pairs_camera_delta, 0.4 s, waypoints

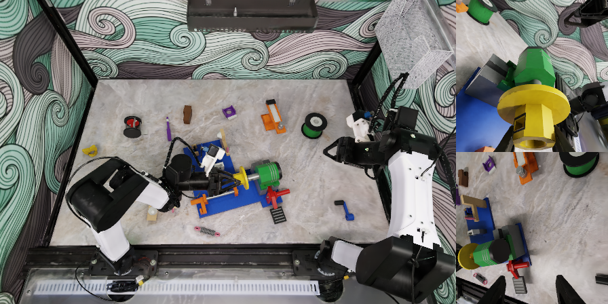R 301 4 762, -42 2 91, 89 22 40, 49. L 22 88 838, 98 0 22, 21 26 -94, 36. Camera 890, 1 -48 -88

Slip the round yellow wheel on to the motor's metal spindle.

R: position x=+0 y=+0 z=+0 rotation rx=+0.1 ry=-0.3 rz=+0.0 grip=-1 | L: position x=+6 y=+3 z=+1 rotation rx=+0.3 ry=+0.1 rz=+0.0 grip=-36
